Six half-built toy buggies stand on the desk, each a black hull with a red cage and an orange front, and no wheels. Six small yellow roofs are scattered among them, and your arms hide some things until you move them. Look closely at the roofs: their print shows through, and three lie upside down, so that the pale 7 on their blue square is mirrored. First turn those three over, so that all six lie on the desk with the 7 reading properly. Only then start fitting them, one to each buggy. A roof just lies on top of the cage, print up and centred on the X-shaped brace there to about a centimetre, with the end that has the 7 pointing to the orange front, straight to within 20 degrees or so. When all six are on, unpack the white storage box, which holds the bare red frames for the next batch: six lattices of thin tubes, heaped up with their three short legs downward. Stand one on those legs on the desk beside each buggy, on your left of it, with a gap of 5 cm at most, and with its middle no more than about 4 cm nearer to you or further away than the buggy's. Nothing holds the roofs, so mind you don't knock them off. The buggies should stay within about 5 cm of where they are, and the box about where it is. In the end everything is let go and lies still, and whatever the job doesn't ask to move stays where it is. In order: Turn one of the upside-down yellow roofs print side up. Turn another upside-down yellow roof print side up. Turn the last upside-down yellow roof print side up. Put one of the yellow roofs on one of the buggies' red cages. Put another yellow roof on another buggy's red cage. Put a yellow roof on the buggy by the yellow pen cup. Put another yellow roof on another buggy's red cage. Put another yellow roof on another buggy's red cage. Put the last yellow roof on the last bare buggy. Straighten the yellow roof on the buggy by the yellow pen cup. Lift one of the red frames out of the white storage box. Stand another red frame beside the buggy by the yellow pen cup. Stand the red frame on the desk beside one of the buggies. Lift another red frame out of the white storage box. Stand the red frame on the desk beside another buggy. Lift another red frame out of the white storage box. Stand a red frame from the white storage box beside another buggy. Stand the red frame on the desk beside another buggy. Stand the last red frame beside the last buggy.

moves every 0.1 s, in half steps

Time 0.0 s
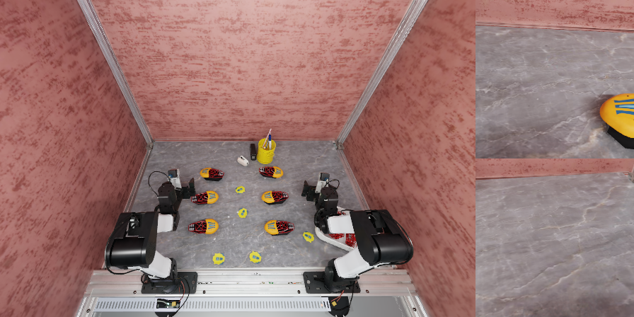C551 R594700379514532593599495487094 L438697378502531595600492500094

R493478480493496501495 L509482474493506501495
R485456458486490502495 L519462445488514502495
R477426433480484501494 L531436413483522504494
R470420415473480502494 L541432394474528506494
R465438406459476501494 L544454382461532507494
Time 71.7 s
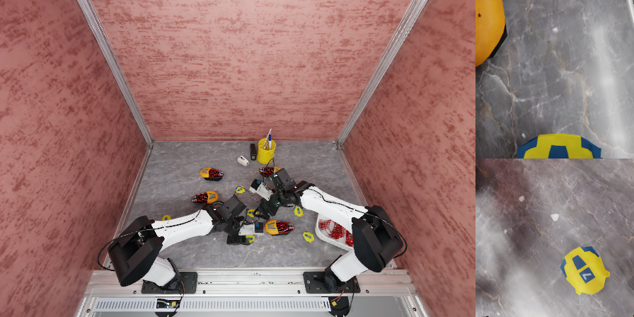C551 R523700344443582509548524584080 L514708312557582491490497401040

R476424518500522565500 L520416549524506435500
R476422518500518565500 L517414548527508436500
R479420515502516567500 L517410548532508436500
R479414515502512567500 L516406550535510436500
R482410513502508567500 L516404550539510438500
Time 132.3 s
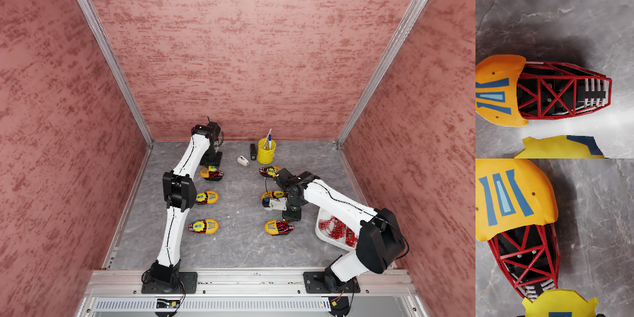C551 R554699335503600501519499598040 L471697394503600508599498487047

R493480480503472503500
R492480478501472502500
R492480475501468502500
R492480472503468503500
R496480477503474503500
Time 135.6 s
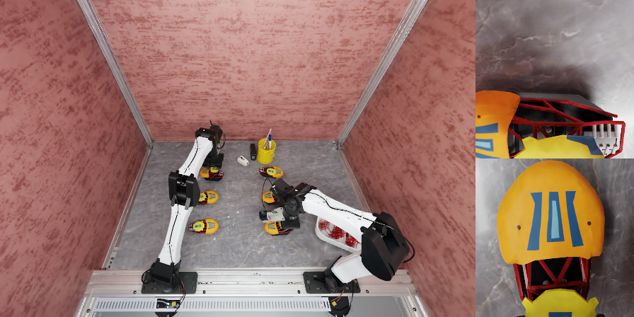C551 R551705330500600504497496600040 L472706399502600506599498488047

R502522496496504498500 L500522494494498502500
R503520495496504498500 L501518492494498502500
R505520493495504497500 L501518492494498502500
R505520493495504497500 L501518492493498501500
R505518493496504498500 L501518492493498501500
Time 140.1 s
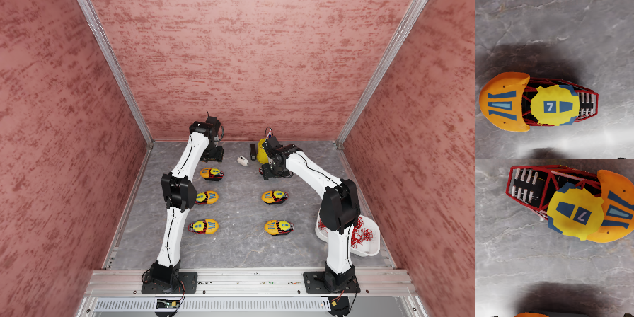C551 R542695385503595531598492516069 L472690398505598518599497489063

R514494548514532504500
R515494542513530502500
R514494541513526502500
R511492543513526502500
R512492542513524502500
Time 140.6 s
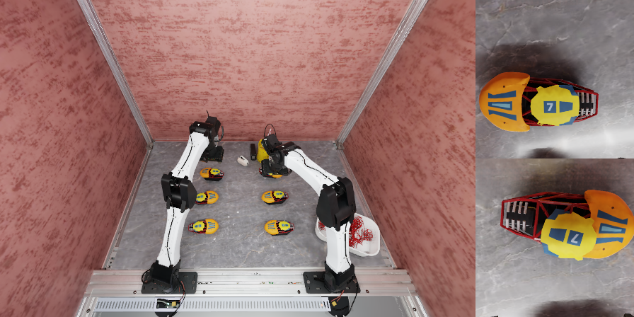C551 R542694390503594534600496503069 L472690398505598518599497489063

R512492542511524501500
R514494541511524501500
R514494538511522501500
R518498527509518498500
R519496523509514498500
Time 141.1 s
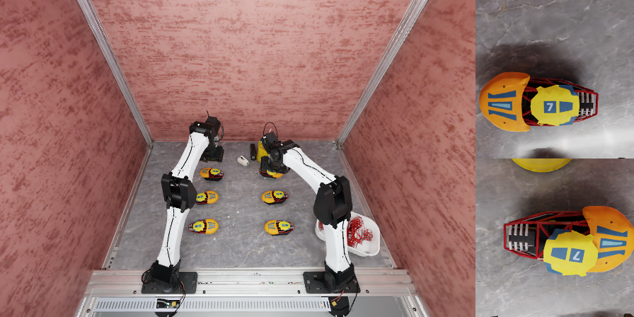C551 R541694393504593536600498495069 L472690398505598518599497489063

R518496521507512496500
R518496521507510496500
R517494523507510496500
R517496520507510496500
R514496517506508498500
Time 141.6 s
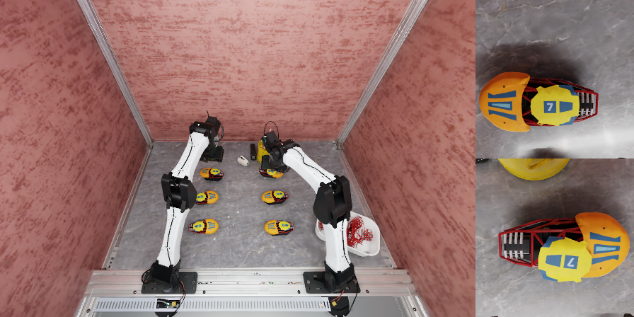C551 R543694395506593537600497491069 L472690398505598518599497489063

R509498511504504499500
R502498509
R500500506
R497500503
hold
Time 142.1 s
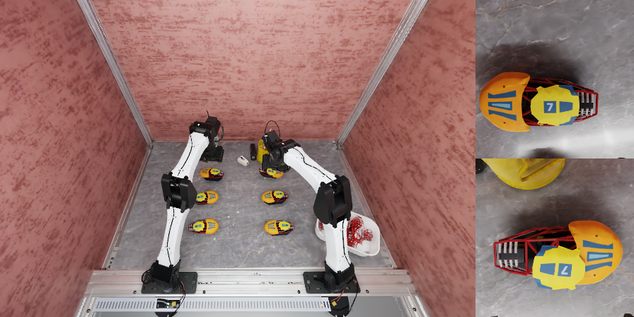C551 R544693396507592539599497489069 L472690398505598518599497489063

hold
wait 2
R500502500496484493500
R500504503494470487500
R500504503491456484500
R503502500490448482500
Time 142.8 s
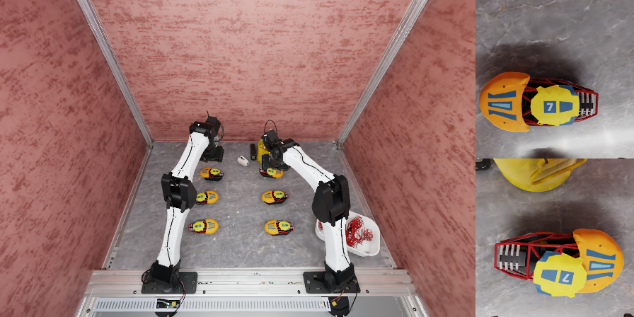C551 R543694397507592539600492501069 L472690398505598518599497489063

R503502497489444481500
R500502497487442482500
R496504495487440482500
R496506493487440482500
R498506491486438483500
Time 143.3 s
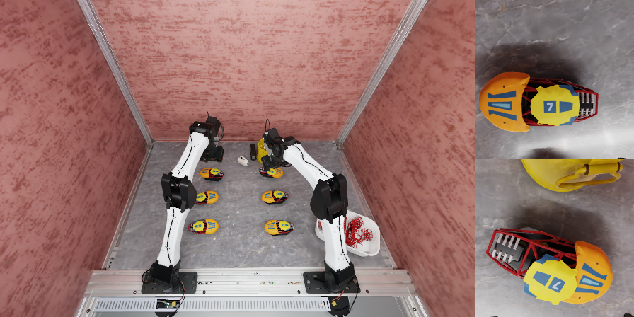C551 R544694399506593537594483529069 L472690398505598518599497489063

R498504491486438483500
R498502494487438485505
R498504491487438485505
R497504490487438485500
R497506490487438485500
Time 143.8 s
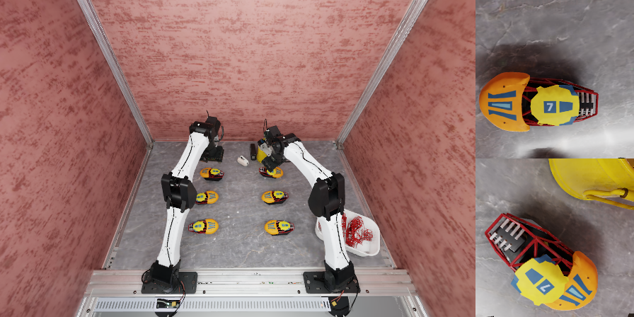C551 R544694401504594534574475562074 L472690398505598518599497489063

R497506490487438488500
R497506490487438488500
R497506490487436488500
R497506490487436488500
R495506488488436489500
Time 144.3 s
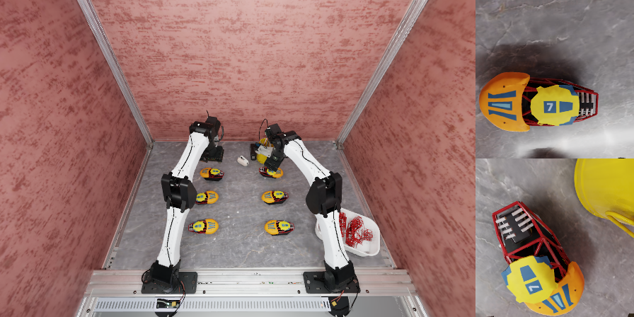C551 R544695403501595532547472584074 L472690398505598518599497489063

R496508485487436490500
R496506485487436490500
R494506487487436490500
R494506484488452495500
R495508478487468498500
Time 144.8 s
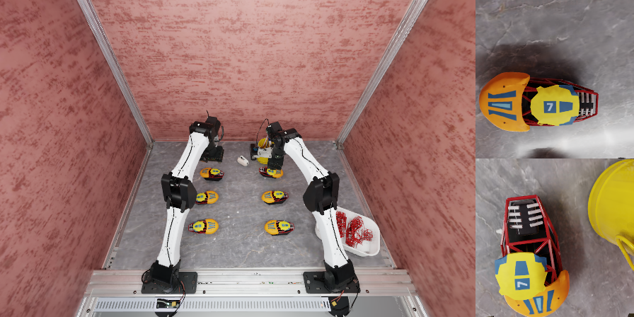C551 R544695404498596529516472594074 L472690398505598518599497489063

R495508475487482500500
R495506478490488503500
R494504481491492502500
R496504483493494504500
R497504484493496504500
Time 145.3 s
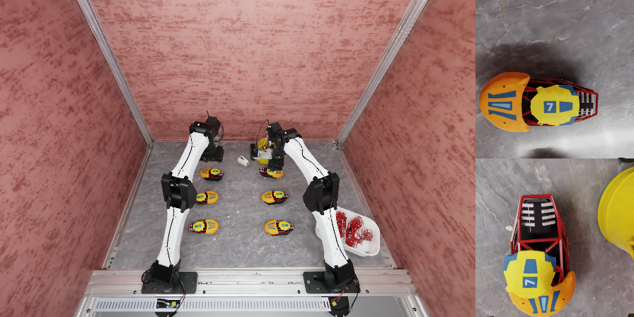C551 R543696402496596527511474596074 L472690398505598518599497489063

R497504487494496502500
R499500490
R500498494
R502496499
R501492502
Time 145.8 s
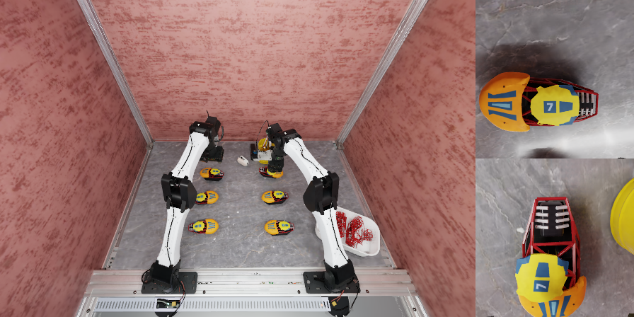C551 R543697401495597524510477597074 L472690398505598518599497489063

R501492502
R500492503
R500492503
R500492503
R500492503
R500492503
R495514507500500500500
R491530511499500498500
R491534511
R491546511496500498500
R492556512
R492562512495500497500
R492560509495500497500
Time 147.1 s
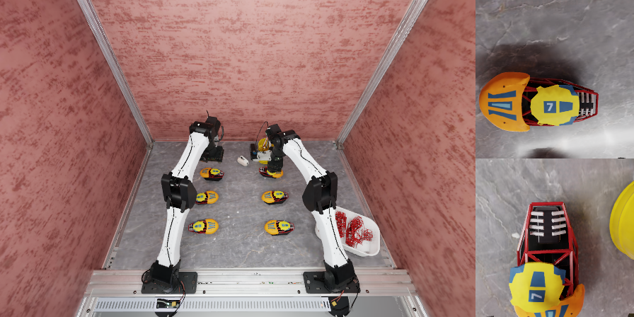C551 R543699402495597524510476597074 L472690398505598518599497489063

R494560505495500497500
R497558503495500497500
R497558500495500497500
R497552503
R495544504
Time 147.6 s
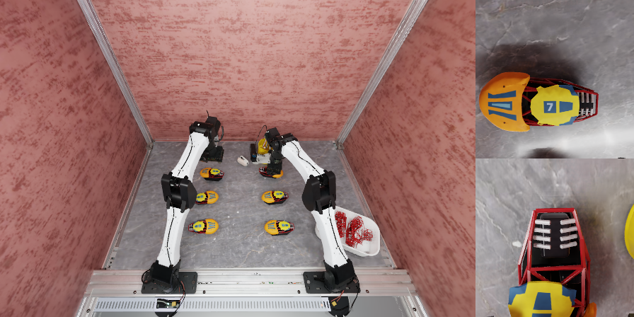C551 R543705402496597522510478597074 L472690398505598518599497489063

R495534504
R497530503
R497528500
R497526500
R497524500
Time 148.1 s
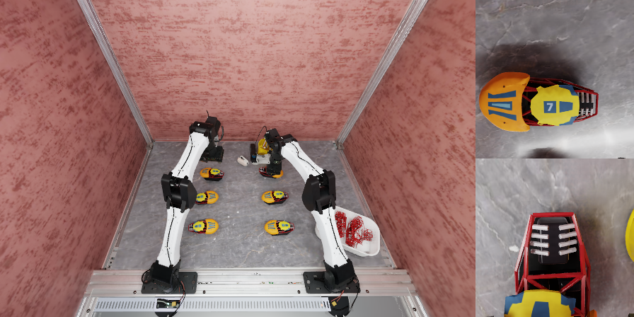C551 R542707403496597523510478597074 L472690398505598518599497489063

R497522500
R499522498
R499522498
R500520497
R499516498
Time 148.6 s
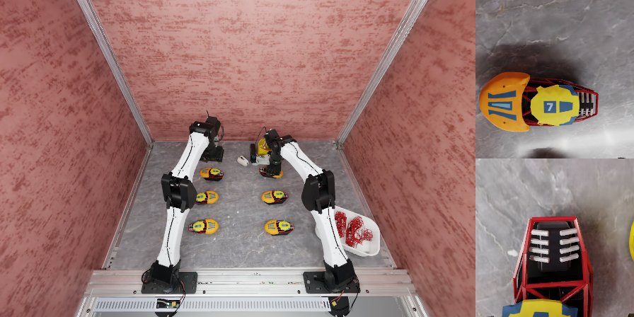C551 R542709403496597522510478597074 L472690398505598518599497489063

R499508498
hold
R499496498
R499496498
R499496498
R499496498
R498494501
R500494500
R500494500
R500494500
R500494500
R500494500
R500492500
R500492500500500500495
R500492500500500500495
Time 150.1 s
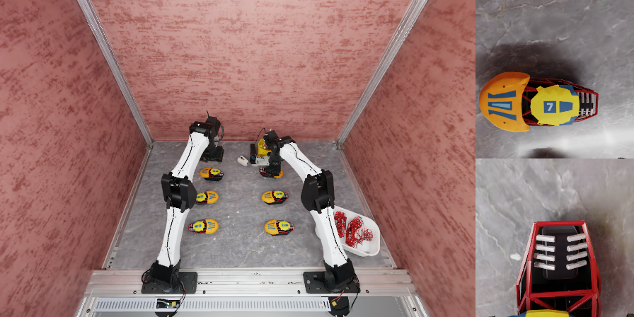C551 R542710403497598521509479597072 L472690398505598518599497489063

R500492503500500500494
R500492503501500502494
R500494503501500502494
R500502500500500500494
R500502500500500500494
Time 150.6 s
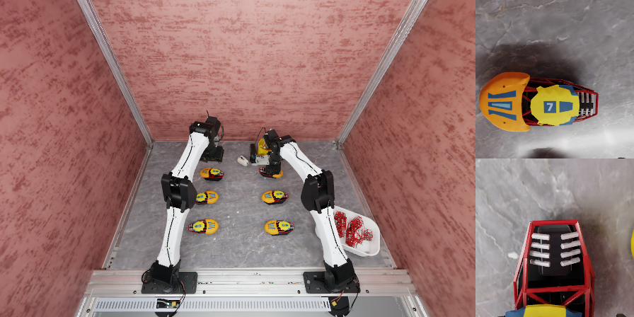C551 R542709403496597522510478597060 L472690398505598518599497489063

R500502500500500500494
R500502500500500500494
R500502500500500500494
R502502499500500500494
R502502499500500500494
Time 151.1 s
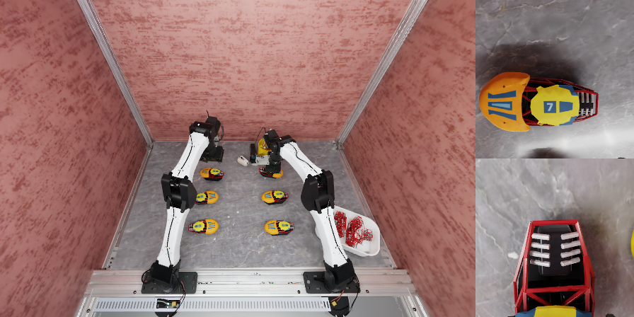C551 R542709403497598522510479597049 L472690398505598518599497489063

R502502499499500498494
R500500500500500500494
R500498500500500500494
R498498501500500500494
hold
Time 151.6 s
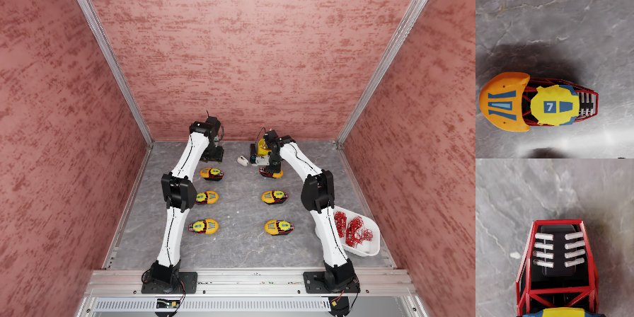C551 R542709403497598521509479597041 L472690398505598518599497489063

hold
hold
hold
hold
hold
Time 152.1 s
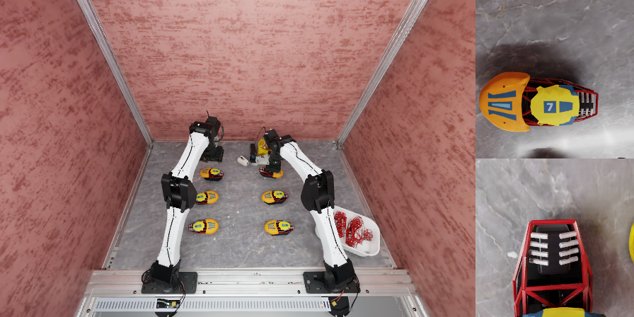C551 R542708403496597522510478597041 L472690398505598518599497489063

R502506499
R502506499
R500506500
R500506500
R500506500
R500506500
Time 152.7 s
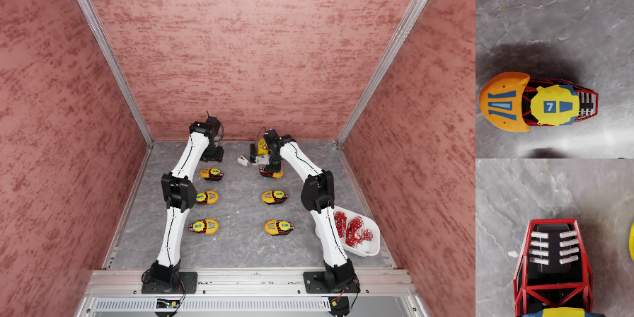C551 R542708403496597522510478597041 L472690398505598518599497489063

R500506500
R500504500
hold
hold
hold
R500492500501500502495
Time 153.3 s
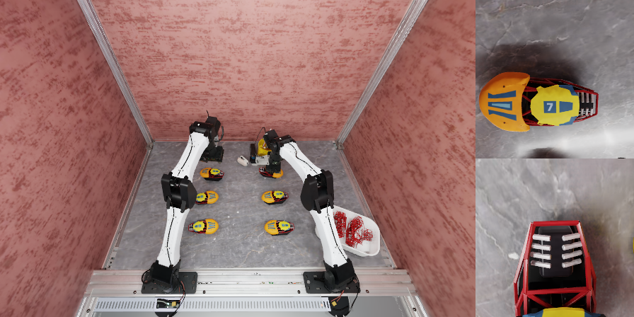C551 R542709403497598521510479597041 L472690398505598518599497489063

R498486501501500502507
R493484501
R487482500
R489490499
R486504493
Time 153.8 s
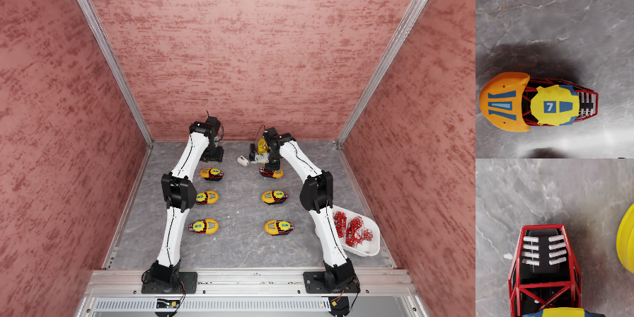C551 R540706404496597524510477597041 L472690398505598518599497489063

R486510493
R488510495
R490510498
R495512497
R499510498
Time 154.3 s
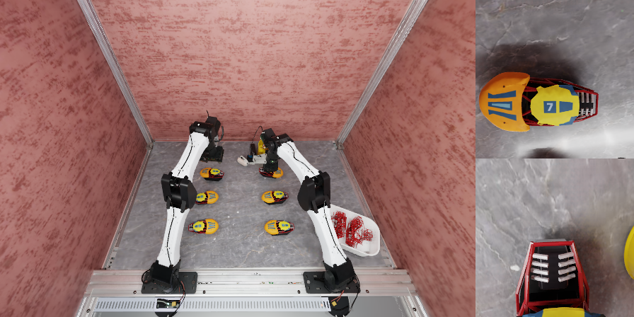C551 R538707403496597522510478597041 L472690398505598518599497489063

R499510498
R500510497
R500510497
R500510497
R500510497
R500510497
R500508497
R499504498
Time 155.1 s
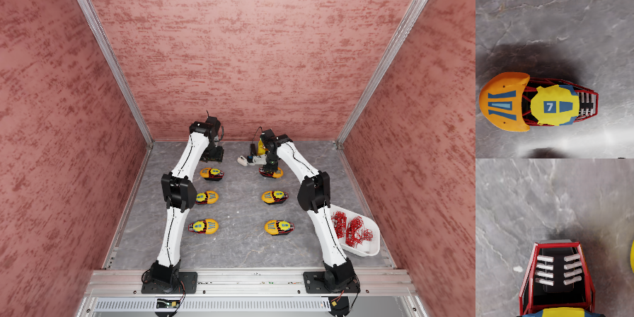C551 R539709403496598521510479597041 L472690398505598518599497489063

hold
R500496503
R500496503
hold
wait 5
R501496502500500500518
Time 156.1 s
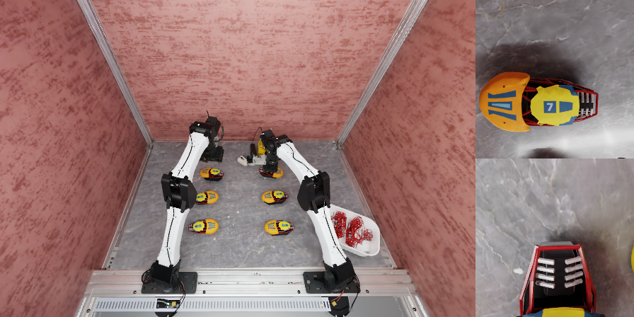C551 R538709403496598522510479597044 L472690398505598518599497489063

R500498500500500500518
R500500500500500500511
R502504499
R502504499
R503504497
R502504499
R503504497
R502482496
R502460496
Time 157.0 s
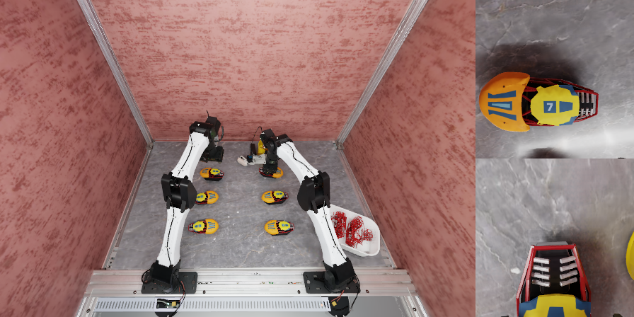C551 R538707403496597522510478597058 L472690398505598518599497489063

R512420490503502500500
R523390481507502502500
R528416474
R520428480
R512436492508500504500
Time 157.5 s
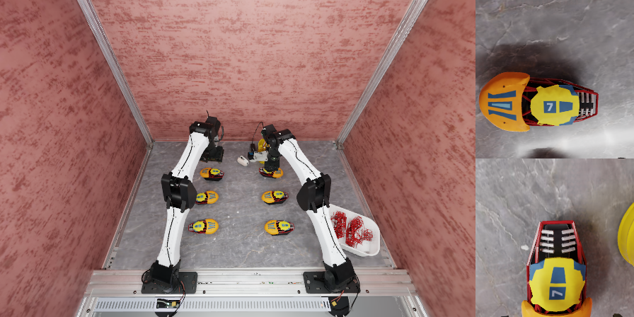C551 R539700401497598521510479597058 L472690398505598518599497489063

R510446499508500504500
R510448502508500504500
R508448504510500502500
R507458502508500504500
R504476499
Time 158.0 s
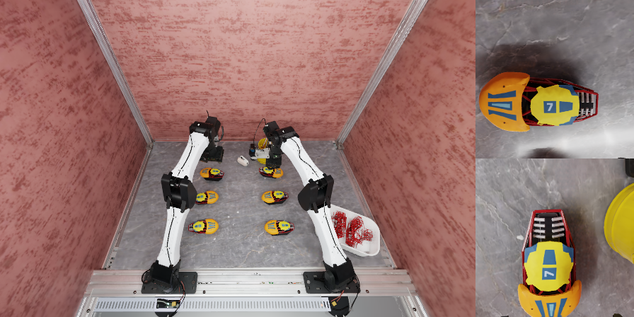C551 R540694401496597524511476597058 L472690398505598518599497489063

R502488499
hold
R498510501
R498508501
R498508501
R498508501
R497508500
R498508501
R498508501
R498508501
R497508500
R519502479497510500500 L496496485500506500500
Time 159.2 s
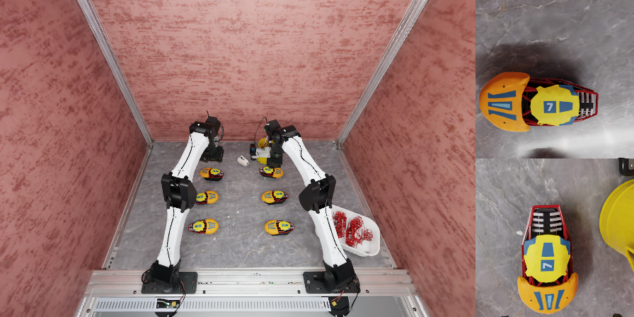C551 R541693401495597525510476597058 L472690398505598517599497489063

R540496458494520502500 L491494471502512499500
R543486458498522504500 L491486471503512497500
R544448468511526509500 L495454478516514494500
R542434472517530511500 L496436485522516492500
R549444456512532511500 L491444474518518493500
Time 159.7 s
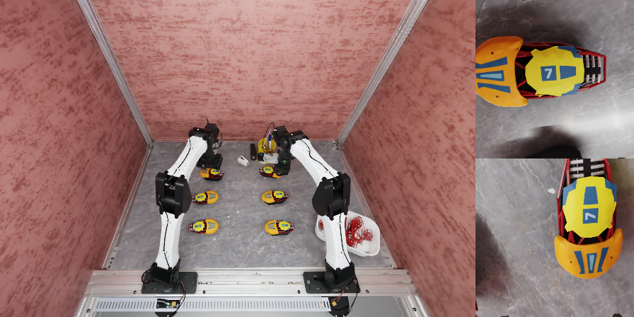C551 R551693390500598518522482596058 L471693389505599511598497482063

R534460469509526511500 L491452486516514494500
R537466466508526509500 L489462483515516496500
R540470461506528510500 L485466476513516494500
R553470445503532510500 L483464462513520494500
R539464462506526508500 L488458476513516494500
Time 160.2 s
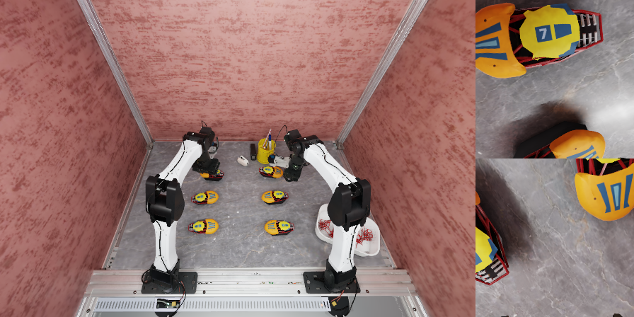C551 R561690381500598517538484591058 L468692381507599512596496473063

R539462462508526509500 L489454481516516494495
R541468455505528509500 L489460478516518494495
R552474438502532509500 L485468460512520495500
R541474455504526507500 L488466473512516495500
R541472455504526507500 L491462477515516493500
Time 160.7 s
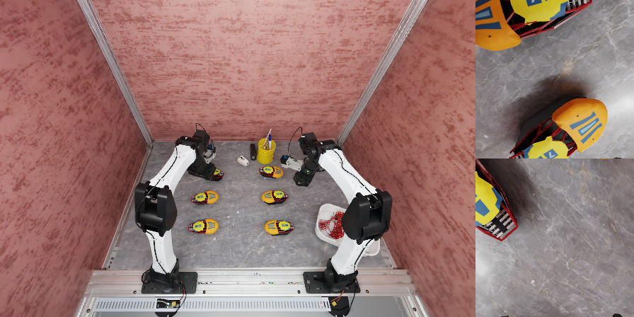C551 R571685373500598519553484583058 L466689374510599513593495463059

R543474448502528509500 L488466473515518493500
R554478434499532508500 L484470459513520494500
R541478449501524507500 L488466473512516495500
R541476449502524506500 L491464474513516494500
R542480444501526507500 L491468471513518494500
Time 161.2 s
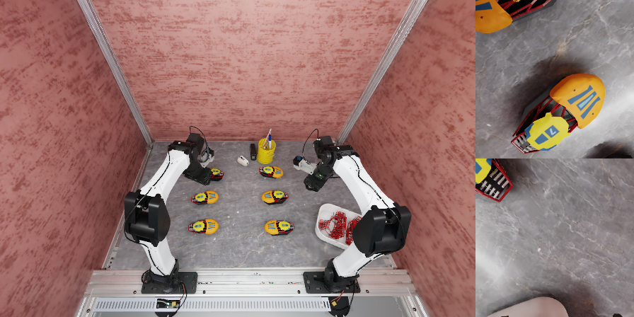C551 R580682364500598519566486574058 L464687367513598515589495455059

R551482430499530508500 L487474456512520495500
R540480448501524507500 L490472469512516495500
R539480446501524507500 L490468472513516494500
R542484441498526507500 L490472469513518494500
R550486429496530508500 L487476456512520495500
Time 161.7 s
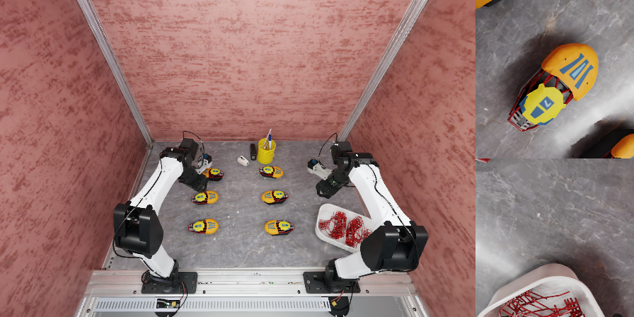C551 R591678355500598519578488561058 L461685359516598515584495447059

R539486444498524507500 L491474468512516495500
R535486442498522507500 L493472470512518495500
R536488438498524510500 L492474465510520494500
R549488427498528510500 L487478453510520494500
R535488442498520507500 L490478464509516495500
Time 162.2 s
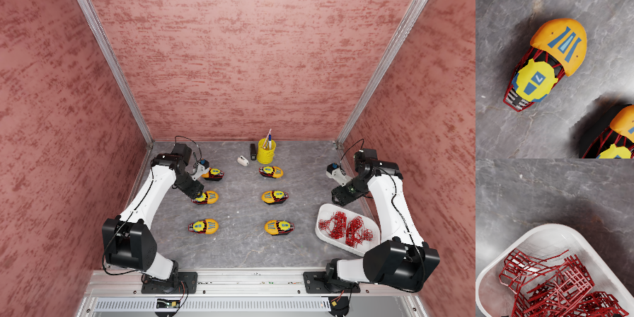C551 R603675344500598519589491544058 L458683351519597517579496438059

R529488441498518507500 L490476461509518495500
R532490439496518508500 L491478458509520495500
R543488433498522510500 L489482449509520495500
R530490443500516506500 L494482458507516496500
R517492452500510506500 L496480464509516495500
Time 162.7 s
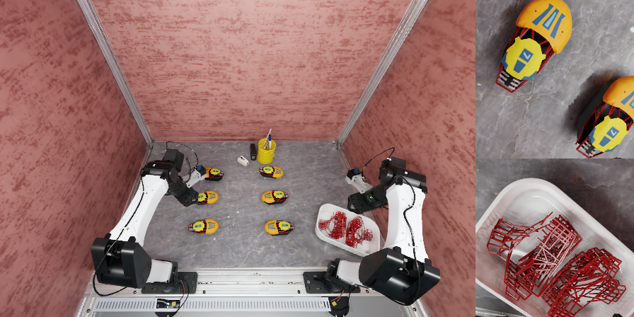C551 R612672335500598519595494530058 L456681344521596519573498431059

R512496458498508507500 L497484471506514495500
R513496460499508508500 L495488470505512496500
R513496463500508506500 L498486473505512496500
R507494471501504504500 L499486474506510495500
R501492476503502503500 L498488479506508495500
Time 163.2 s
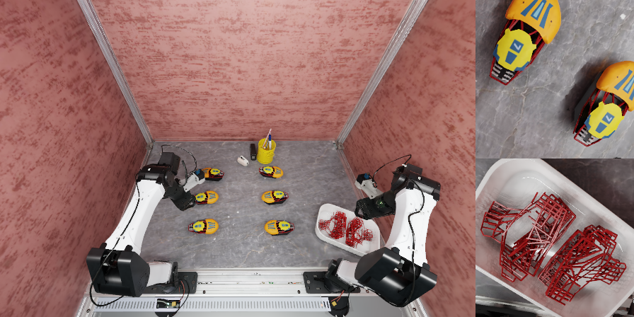C551 R617671329499598518597497522058 L455680340523595519568499427059

R500492479503502503500 L499488480505508496500
R500492482503502503500 L501488483505508496500
R501492483503502503500 L501488483505506496500
R501490483504502502500 L501488483505506496500
R498490488 L501488486505504496500
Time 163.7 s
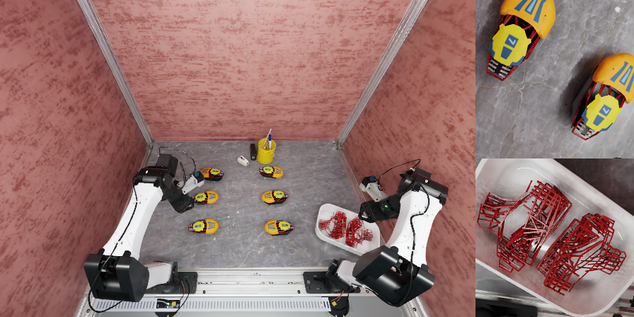C551 R619671326498598517598499519058 L454680338523595520566499425059

R495490491 L501490489503504495500
R492490496 L501492492503502495500
R492492496 L502492493503502495500
R492490496 L505492493
R492492496 L505490493
